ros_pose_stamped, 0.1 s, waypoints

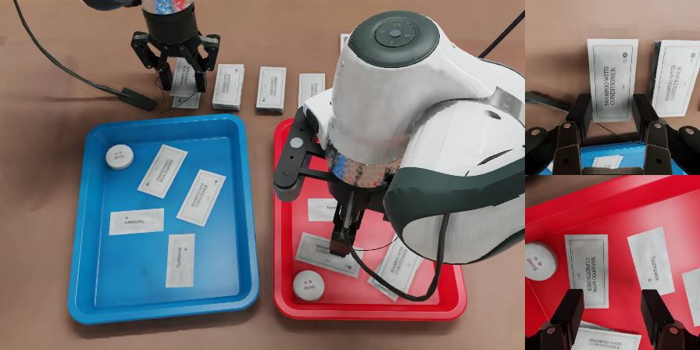R 297 -117 49, 0 -1 -100, 95 -31 0, 55. L 580 136 38, 0 0 -100, -7 -100 0, 46. Camera -3 -5 702, 51 1 -86, 0 -100 -1
right_pose: {position: {x: 0.2966, y: -0.1167, z: 0.0492}, orientation: {x: 0.809, y: 0.588, z: -0.004, w: 0.002}}
right_gripper: {position: 0.0555}
left_pose: {position: {x: 0.5804, y: 0.1358, z: 0.0378}, orientation: {x: -0.999, y: 0.037, z: 0.001, w: 0.001}}
left_gripper: {position: 0.0455}

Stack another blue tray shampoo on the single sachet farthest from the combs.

right_pose: {position: {x: 0.2866, y: -0.1167, z: 0.0442}, orientation: {x: 0.811, y: 0.586, z: -0.004, w: 0.001}}
right_gripper: {position: 0.0560}
left_pose: {position: {x: 0.5802, y: 0.1375, z: 0.0359}, orientation: {x: -0.999, y: 0.038, z: 0.002, w: 0.003}}
left_gripper: {position: 0.0351}
